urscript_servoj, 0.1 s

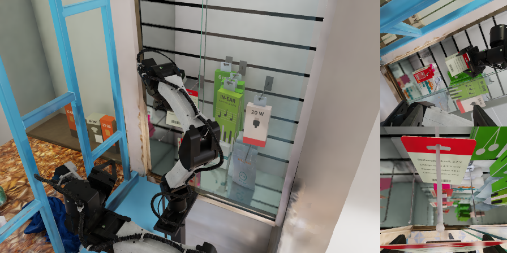R joints -35 56 82 -88 37 49, 75 -347 332, -4 -71 -70, -100 6 0, 79. L joints 1 16 20 3 77 -71, 122 9 299, 24 -97 3, -43 -8 90, 55. Camera -343 515 847, 33 -78 -53, -92 -39 0
servoj([-0.6079, 0.9781, 1.4351, -1.5368, 0.6527, 0.8512]) # right
rq_move(40) # right
servoj([0.0148, 0.2842, 0.3536, 0.0593, 1.3379, -1.2375]) # left
rq_move(106) # left

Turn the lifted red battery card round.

servoj([-0.5905, 0.9646, 1.4307, -1.5492, 0.5893, 0.8804]) # right
rq_move(70) # right
rq_move(109) # left
